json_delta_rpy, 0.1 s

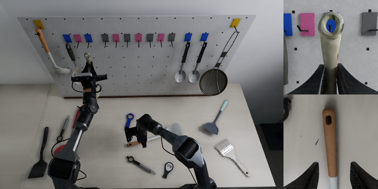R 297 4 77, 0 11 -99, 98 19 2, 40. L 522 237 468, 98 5 21, 5 -100 2, 15. Camera -115 23 1181, 54 -3 -84, -4 -100 1

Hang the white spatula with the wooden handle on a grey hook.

{"right": {"position": {"x": 0.0, "y": 0.3, "z": -0.1}, "rotation": {"roll": 0.1, "pitch": 0.1, "yaw": 0.0}, "grip": 0.42}, "left": {"position": {"x": 2.2, "y": 0.0, "z": -0.4}, "grip": 0.00}}
